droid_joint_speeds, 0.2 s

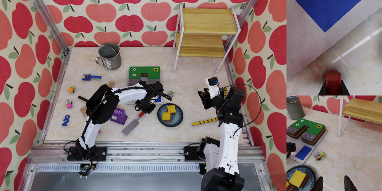R joints -20 41 35 -30 -39 -25, 260 -287 215, 80 37 -47, 42 -91 0, 32. L joints -51 122 86 -54 0 -11, 248 -2 15, 0 0 -100, -65 -76 0, 18. Camera -177 -2 968, 48 1 -87, 0 -100 -1

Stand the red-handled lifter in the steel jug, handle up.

[0.00, 0.00, 0.00, 0.00, 0.00, 0.00, 0.65, -0.02, -0.20, 0.28, -0.45, -0.03, -0.01, 1.00]
